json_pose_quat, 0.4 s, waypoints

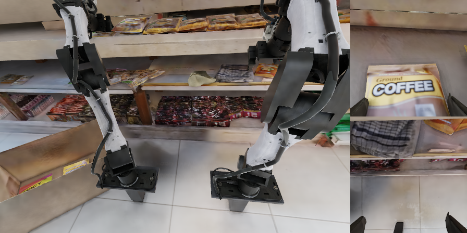R 278 -263 486, 48 -2 -88, -3 -100 1, 92. L 511 409 592, 91 7 -40, 8 -100 0, 91. Camera -264 -36 736, 74 14 -66, 12 -99 -7
{"right": {"position": [0.278, -0.263, 0.486], "rotation": [0.007, 0.969, -0.014, 0.246], "gripper": 0.092}, "left": {"position": [0.511, 0.409, 0.592], "rotation": [0.021, -0.836, -0.035, -0.548], "gripper": 0.091}}

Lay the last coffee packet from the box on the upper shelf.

{"right": {"position": [0.278, -0.262, 0.486]}, "left": {"position": [0.483, 0.404, 0.644], "rotation": [0.023, -0.786, -0.036, -0.617], "gripper": 0.092}}
